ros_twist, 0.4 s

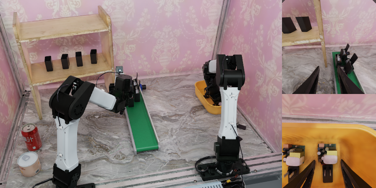R 391 -465 27, 1 -42 -91, -100 -4 1, 64. L 432 54 176, 97 -3 -23, -4 -100 -2, 46. Camera -587 152 852, 80 -16 -58, -20 -98 0

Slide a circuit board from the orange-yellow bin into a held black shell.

right_twist: {linear: {x: -0.001, y: -0.001, z: -0.007}, angular: {x: 0.00, y: 0.00, z: 0.00}}
right_gripper: {position: 0.064}
left_twist: {linear: {x: 0.041, y: 0.120, z: 0.078}, angular: {x: -0.01, y: -0.01, z: -0.03}}
left_gripper: {position: 0.046}
